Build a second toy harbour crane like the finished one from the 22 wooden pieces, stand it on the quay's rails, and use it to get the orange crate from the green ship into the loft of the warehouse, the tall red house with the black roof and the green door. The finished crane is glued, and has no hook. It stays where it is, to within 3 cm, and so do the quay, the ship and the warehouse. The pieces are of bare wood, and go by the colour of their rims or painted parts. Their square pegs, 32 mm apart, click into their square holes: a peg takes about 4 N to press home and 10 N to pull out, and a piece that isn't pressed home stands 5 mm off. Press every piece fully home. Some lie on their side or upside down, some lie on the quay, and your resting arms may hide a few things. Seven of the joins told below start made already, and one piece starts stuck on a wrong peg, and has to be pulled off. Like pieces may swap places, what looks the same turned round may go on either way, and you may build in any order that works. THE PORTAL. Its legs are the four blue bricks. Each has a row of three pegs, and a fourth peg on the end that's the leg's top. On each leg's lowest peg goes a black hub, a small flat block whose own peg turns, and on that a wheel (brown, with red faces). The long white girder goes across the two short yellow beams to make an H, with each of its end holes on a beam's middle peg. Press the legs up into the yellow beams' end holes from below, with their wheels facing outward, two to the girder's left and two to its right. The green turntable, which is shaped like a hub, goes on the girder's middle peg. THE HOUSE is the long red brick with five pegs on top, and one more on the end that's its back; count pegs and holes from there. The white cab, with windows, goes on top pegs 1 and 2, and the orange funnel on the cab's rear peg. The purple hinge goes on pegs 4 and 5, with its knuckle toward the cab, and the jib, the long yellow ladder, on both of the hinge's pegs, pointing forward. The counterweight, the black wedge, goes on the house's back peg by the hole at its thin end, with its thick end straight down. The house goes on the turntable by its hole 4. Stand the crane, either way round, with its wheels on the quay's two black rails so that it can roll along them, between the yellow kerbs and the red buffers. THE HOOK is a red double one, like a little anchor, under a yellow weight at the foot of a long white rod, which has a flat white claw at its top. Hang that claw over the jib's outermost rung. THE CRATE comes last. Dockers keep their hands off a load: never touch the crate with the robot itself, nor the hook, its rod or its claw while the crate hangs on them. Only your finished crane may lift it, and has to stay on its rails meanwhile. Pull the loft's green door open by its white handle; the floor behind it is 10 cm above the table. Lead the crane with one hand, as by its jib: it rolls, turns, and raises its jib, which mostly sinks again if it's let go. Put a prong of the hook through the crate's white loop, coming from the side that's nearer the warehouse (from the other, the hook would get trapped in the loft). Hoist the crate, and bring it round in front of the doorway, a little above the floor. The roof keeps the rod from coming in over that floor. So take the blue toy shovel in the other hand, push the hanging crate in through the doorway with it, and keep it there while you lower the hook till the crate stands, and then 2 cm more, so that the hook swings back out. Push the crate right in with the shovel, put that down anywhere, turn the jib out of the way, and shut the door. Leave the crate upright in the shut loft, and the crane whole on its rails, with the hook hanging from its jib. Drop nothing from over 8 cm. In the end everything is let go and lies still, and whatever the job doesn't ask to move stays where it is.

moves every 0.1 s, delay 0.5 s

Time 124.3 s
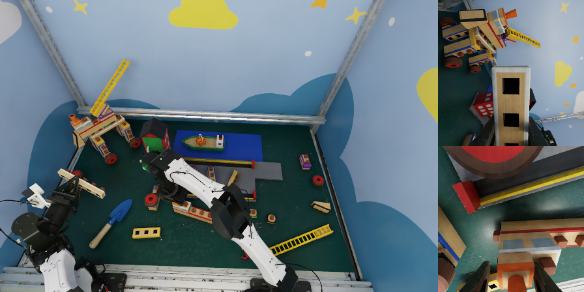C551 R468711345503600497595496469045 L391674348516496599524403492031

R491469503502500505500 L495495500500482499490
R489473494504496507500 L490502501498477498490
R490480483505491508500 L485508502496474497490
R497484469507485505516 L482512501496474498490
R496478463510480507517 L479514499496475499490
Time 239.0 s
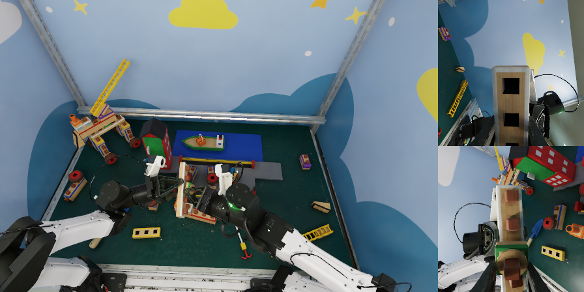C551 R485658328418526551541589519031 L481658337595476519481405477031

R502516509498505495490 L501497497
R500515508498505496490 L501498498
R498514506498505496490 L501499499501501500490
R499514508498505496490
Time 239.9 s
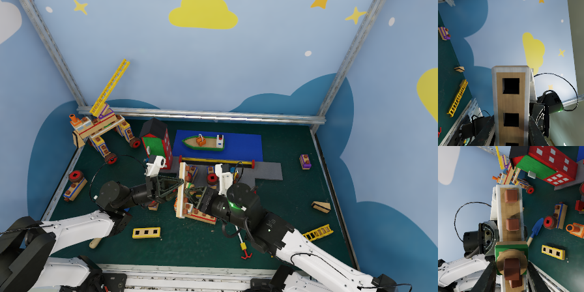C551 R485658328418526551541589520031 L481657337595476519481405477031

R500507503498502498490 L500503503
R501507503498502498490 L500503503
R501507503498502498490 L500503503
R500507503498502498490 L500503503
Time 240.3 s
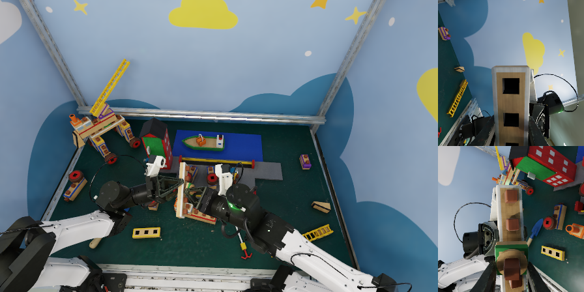C551 R485658328418526551541589520031 L481657337595476519481405477031

R500507503498502498490 L500503503
R500507503498502498490 L500503503
R500507503498502498490 L500503503
R500507503 L500503503
R500507503 L500503503
R500506502 L500503502
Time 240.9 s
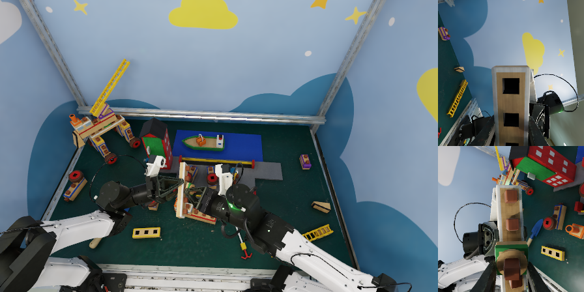C551 R485658328419526552541589520031 L481657337595476519481405476031

R500506502 L500502502
R500506502 L500502502
R500506502 L500502502
R500506501 L500502502
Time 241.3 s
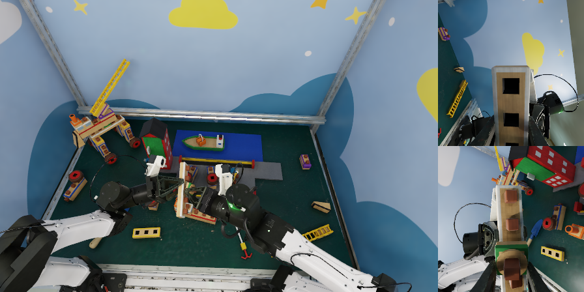C551 R485658328419527552542589519031 L481658337595476519480405476031

R500505501 L500502501
R500506502 L500502501
R500505502 L500501502
R500505501 L500502502
R500506501 L500502502
R500505502 L500502502
R501508501 L500499500500500500490
R502510501499501498490 L500496499501500499490
R503511502499501497490 L500495498502500499490
R503511501499501497490 L500495498
R502511501 L500495498
R502511501499501497490 L500495498
R502511501 L500495498
R503511501 L500495498
R503511501 L500495498
R502511501 L500495498
R502511501 L500495498
R502511501 L500495498
R502511501 L500495498
R502511501 L500495499
R502511501 L499495499
R502510501 L499496499
R501509501 L499496499
R501509501 L499496499
R501509501 L499495499
R501509501 L499496499
R501509501 L499496499
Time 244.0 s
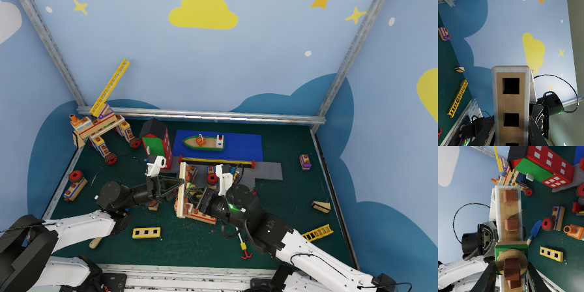C551 R485659328419527552542589520031 L481658338595476519481405476031

R501509501 L499496499
R501508500 L499496499
R501508500 L499495499
R501508500 L499496499
R502508500 L499496499
R502508500 L499496499
R501508500 L499496499
R501507501 L499496500
R501507501 L499496500
R502507501 L499496500
R502506500 L499497500
R502507500 L499497500
R501507500 L499497500
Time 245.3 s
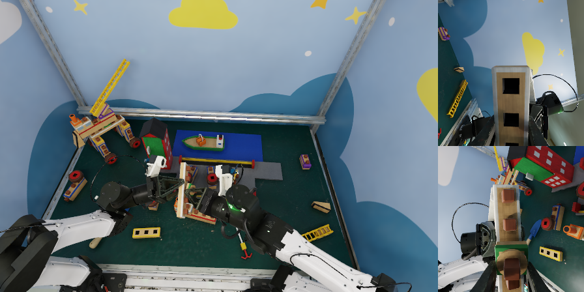C551 R485659328419527552542588520031 L481658337595476519480405476031

R501507501 L499497500
R501507501 L499497500
R502507501 L499497500
R502507501 L499497500
R499507502 L500497498501501499490
R495508502499501498490 L501498497501502500490
R495506501498497501490 L501499498
R496503500498492504490 L501500498500501500490
R496504500497488506490 L501500498
R495504498496485507490 L502501498
R494504496496484508490 L502501498
R493503495496484508490 L502502497
R493503494495484508490 L502503498499502501490
R494502494495483508490 L502503498
R493505492495486505490 L504503496499504501490
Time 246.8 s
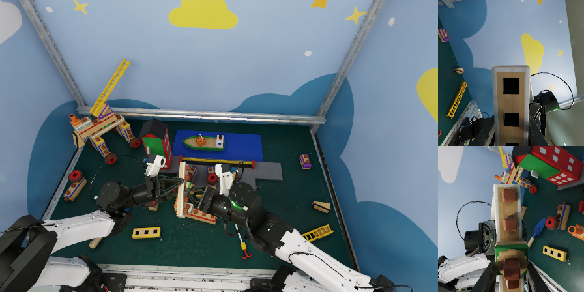C551 R485659329415523547536590523031 L481657338595475520480405475031

R491507489495488502490 L506503494499505501490
R490509486495491497490 L508502492499506501490
R490511485495493493490 L509503490499507502490
R491513486495496495490 L509504492498506502490
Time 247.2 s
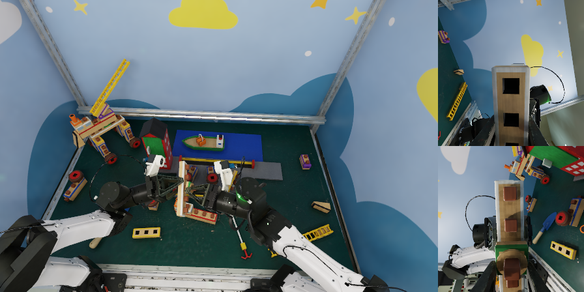C551 R484659329408516537527593525031 L481657338595475520480405475031

R492513489495499497490 L507503495498504502490
R493515490494497500490 L508504495497504502490
R493517492493495502490 L508505496497504502490
R496512496493495501490 L506505499497502501490
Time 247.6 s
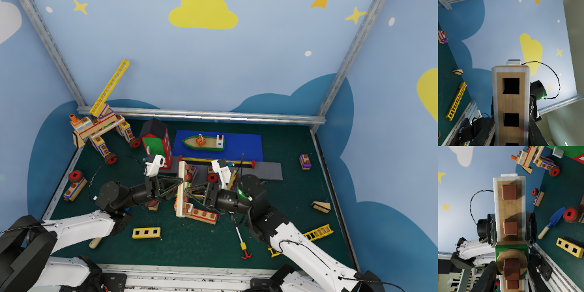C551 R483659328405512527520594527031 L481656337595474519479406474031

R497508498494495500490 L504504501497501501490
R499505499495496499490 L503504502497501501490
R500503500495496499490 L502504502496501501490
R501501501496497499490 L501504502496500500490
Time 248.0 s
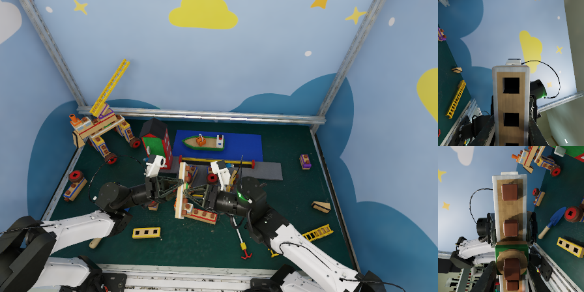C551 R483659328405511528519594528031 L481656336595474517479406473031

R502499502496498499490 L500504503496500500490
R501500501496498499490 L500503502497501500490
R502500500496501494490 L500503501497501500490
R503500499497504490490 L500503501497501500490
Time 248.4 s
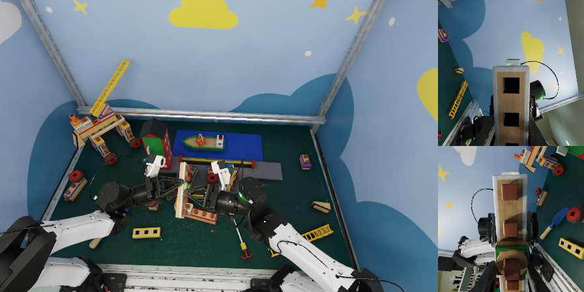C551 R483659328404509527516595528031 L481657337595475518481406473031

R503500500497503493490 L500503501497501500490
R504501500497503498490 L500503501
R503503501497502499490 L500505502497501501490
R503503502497502499490 L500506503497500501490
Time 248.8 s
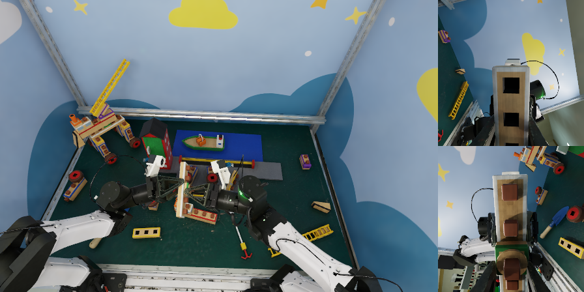C551 R483660329404509525516595527031 L481657337595476519481405474031

R503503502497502499490 L500506503497500501490
R503503501497502499490 L500505503497500501490
R502503501497502499490 L500506503497500501490
R502503501497502499490 L500505503497500501490
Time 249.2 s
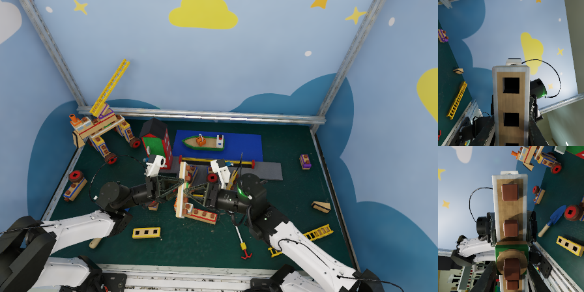C551 R483659328404512525519594527031 L481657337595475519480406474031

R503503501497502499490 L500506503497500501490
R503503501497502499490 L500505503497500501490
R503503501497502499490 L500506503497500501490
R503503501497502499490 L500506503497500501490
R503503501497502499490 L500506503497500501490
R502503501497502499490 L500505503497500501490
R502503501497502499490 L500505503497500501490
R502503501497502499490 L500505503
R502503501497501499490 L500505503
R502503501497501499528 L500505503
R502503501498501499528 L500505504
R502503501498501499524 L500505504
